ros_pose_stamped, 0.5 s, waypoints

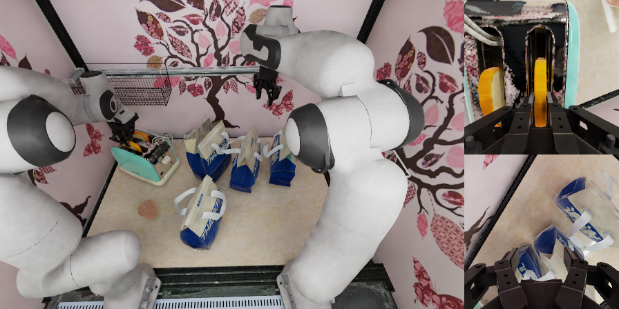R 604 -201 370, -2 5 -100, -82 -58 -1, 58. L 529 410 211, 0 1 -100, -91 41 0, 13. Camera -133 -54 881, 65 -1 -76, -2 -100 -1
right_pose: {position: {x: 0.6044, y: -0.2012, z: 0.3700}, orientation: {x: -0.888, y: 0.458, z: 0.020, w: 0.016}}
right_gripper: {position: 0.0579}
left_pose: {position: {x: 0.5294, y: 0.4099, z: 0.2112}, orientation: {x: -0.541, y: 0.841, z: 0.003, w: 0.001}}
left_gripper: {position: 0.0128}

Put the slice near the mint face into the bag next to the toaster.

right_pose: {position: {x: 0.6045, y: -0.2012, z: 0.3699}, orientation: {x: -0.888, y: 0.458, z: 0.020, w: 0.016}}
right_gripper: {position: 0.0576}
left_pose: {position: {x: 0.5311, y: 0.3965, z: 0.3378}, orientation: {x: -0.571, y: 0.821, z: 0.002, w: 0.001}}
left_gripper: {position: 0.0000}
